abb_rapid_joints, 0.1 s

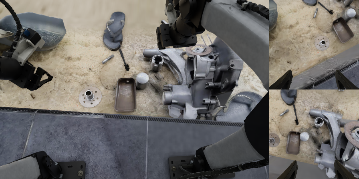R joints 12 96 79 -53 1 5, 375 -151 314, 35 6 -94, 12 -99 -2, 67. L joints 20 78 57 -51 23 49, 290 263 296, 40 -28 -87, -55 -84 2, 78. Camera 5 -4 775, 41 -5 -91, -5 -100 3
T_ROB_R: MoveAbsJ [12.1,95.7,79.3,-53.0,1.2,5.4], vmax, fine, tool0;
T_ROB_R: g_MoveTo 67.4;
T_ROB_L: MoveAbsJ [19.5,78.1,56.6,-51.0,23.5,48.9], vmax, fine, tool0;
T_ROB_L: g_MoveTo 78.0;

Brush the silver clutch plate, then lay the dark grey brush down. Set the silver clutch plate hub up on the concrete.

T_ROB_R: MoveAbsJ [15.2,102.3,80.6,-47.8,2.5,7.4], vmax, fine, tool0;
T_ROB_R: g_MoveTo 63.7;
T_ROB_L: MoveAbsJ [20.4,82.5,52.7,-44.7,28.7,58.2], vmax, fine, tool0;
T_ROB_L: g_MoveTo 74.6;
